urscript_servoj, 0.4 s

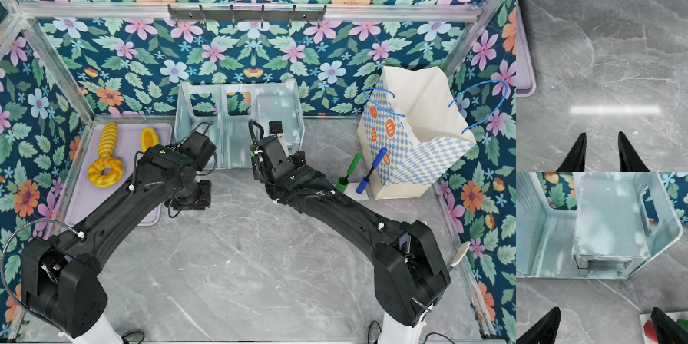R joints 36 110 87 -23 30 20, 463 -67 163, 78 -4 -63, 4 -99 11, 87. L joints -27 103 92 -68 -3 -27, 341 148 142, 17 1 -99, 1 -100 -1, 30. Camera -5 -2 853, 53 -1 -85, 0 -100 1
servoj([0.6334, 1.9193, 1.5183, -0.3944, 0.5165, 0.3422]) # right
rq_move(14) # right
servoj([-0.4687, 1.8015, 1.6100, -1.1888, -0.0473, -0.4787]) # left
rq_move(172) # left

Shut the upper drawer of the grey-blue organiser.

servoj([0.6395, 1.9047, 1.5068, -0.4228, 0.5258, 0.3519]) # right
rq_move(16) # right
rq_move(173) # left
